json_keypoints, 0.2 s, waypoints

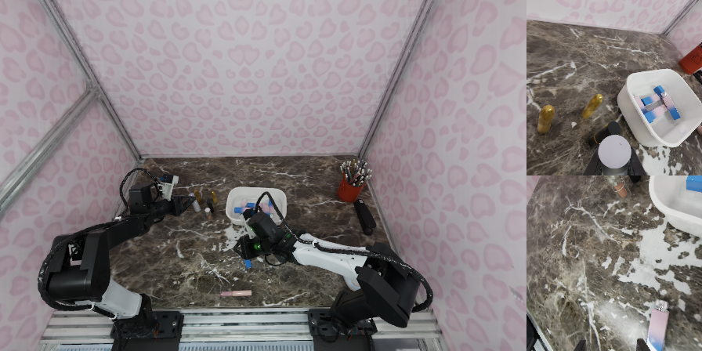R 210 12 110, 23 65 -73, 46 -73 -50, 38. L 394 211 136, 61 -69 -39, -50 -72 49, 20. Camera -115 -56 885, 64 -1 -77, -1 -100 1
{"right": {"points": [181.7, -65.7, 197.3, 196.4, 33.2, 124.7, 223.0, -9.7, 95.2]}, "left": {"points": [320.7, 294.1, 182.8, 384.0, 197.0, 145.8, 403.9, 225.6, 126.3]}}

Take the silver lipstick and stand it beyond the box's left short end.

{"right": {"points": [170.2, -53.2, 185.2, 191.6, 23.5, 90.7, 214.5, -28.4, 72.5]}, "left": {"points": [329.4, 293.8, 157.6, 413.6, 216.9, 118.9, 424.0, 233.3, 114.2]}}
